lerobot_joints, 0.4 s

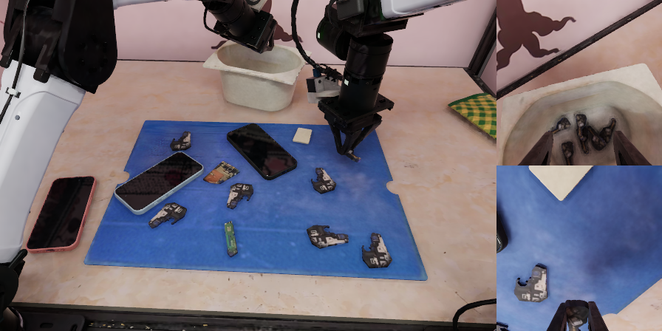R joints 24 113 84 -62 0 -7, 330 -157 56, -1 -1 -100, 52 -85 0, 17. L joints -27 138 127 -31 1 8, 572 5 139, 65 -34 -68, -54 -83 -10, 52. Camera -154 -1 445, 74 3 -68, 4 -100 0
{"right_j1.pos": 24.0, "right_j2.pos": 112.7, "right_j3.pos": 84.0, "right_j4.pos": -62.1, "right_j5.pos": 0.0, "right_j6.pos": -7.4, "right_grip.pos": 18, "left_j1.pos": -26.6, "left_j2.pos": 138.0, "left_j3.pos": 126.8, "left_j4.pos": -31.3, "left_j5.pos": 0.7, "left_j6.pos": 7.5, "left_grip.pos": 56}

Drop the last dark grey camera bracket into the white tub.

{"right_j1.pos": 24.4, "right_j2.pos": 114.0, "right_j3.pos": 89.6, "right_j4.pos": -63.4, "right_j5.pos": 0.1, "right_j6.pos": -6.9, "right_grip.pos": 0, "left_j1.pos": -26.2, "left_j2.pos": 134.3, "left_j3.pos": 125.5, "left_j4.pos": -37.6, "left_j5.pos": 0.3, "left_j6.pos": 4.5, "left_grip.pos": 57}
